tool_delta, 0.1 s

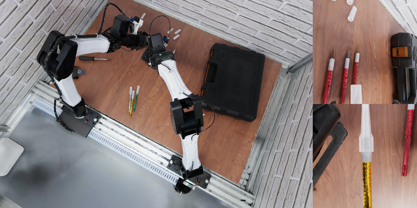R -40 805 455, -30 82 48, 78 50 -36, 6. L -34 794 538, 82 52 25, 57 -80 -20, 50. Camera 908, 0 97 26, 100 0 0

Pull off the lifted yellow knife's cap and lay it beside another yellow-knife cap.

R514478495507507497494 L499498509500499500501
